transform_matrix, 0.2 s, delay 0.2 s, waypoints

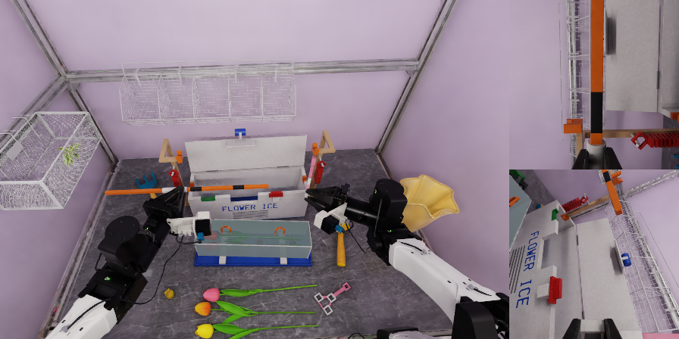R 337 -153 251, 49 86 -9, 37 -12 92, 20. L 330 176 298, 94 -35 -4, -4 1 -100, 14. Camera -62 11 809, 67 -3 -74, -5 -100 -1
right matrix: -0.784 0.375 0.495 0.337 0.488 -0.120 0.865 -0.153 0.383 0.919 -0.088 0.251; gripper: 0.020
left matrix: -0.348 -0.035 0.937 0.330 -0.937 0.010 -0.348 0.176 0.003 -0.999 -0.037 0.298; gripper: 0.014

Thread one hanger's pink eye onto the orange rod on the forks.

right matrix: -0.960 0.033 0.279 0.317 0.279 -0.009 0.960 -0.113 0.034 0.999 -0.001 0.231; gripper: 0.000
left matrix: -0.346 0.005 0.938 0.329 -0.938 -0.006 -0.346 0.177 0.004 -1.000 0.007 0.309; gripper: 0.000
